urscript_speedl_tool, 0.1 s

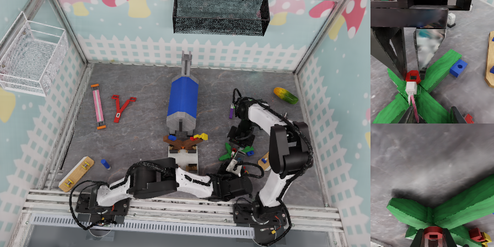R 227 903 389, -13 96 -23, 89 1 -45, 19. L 222 906 328, 41 44 80, 89 1 -46, 37. Camera 944, 1 87 49, 100 -1 0

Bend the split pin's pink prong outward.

speedl(in_tool([0.000, 0.000, 0.000, 0.00, 0.00, 0.00]), a=5) # right
rq_move(255) # right
speedl(in_tool([-0.001, -0.004, 0.001, -0.02, 0.04, 0.00]), a=5) # left
rq_move(236) # left
